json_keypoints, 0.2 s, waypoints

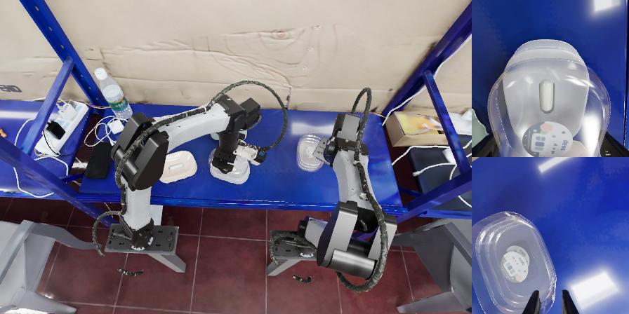R 270 -327 96, 46 -18 -87, -47 -88 -7, 22. L 246 -5 79, -3 0 -100, -96 27 2, 88. Camera -164 -28 848, 48 0 -88, 4 -100 2
{"right": {"points": [214.8, -305.2, 200.6, 279.5, -308.2, 97.4, 259.9, -344.8, 94.5]}, "left": {"points": [248.7, -4.7, 199.4, 193.8, 9.9, 80.8, 297.4, -19.2, 78.1]}}

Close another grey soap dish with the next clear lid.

{"right": {"points": [215.5, -303.7, 179.4, 280.1, -306.4, 76.1, 260.2, -344.3, 73.5]}, "left": {"points": [248.6, -8.9, 191.2, 200.9, 4.5, 71.7, 293.6, -22.2, 70.7]}}
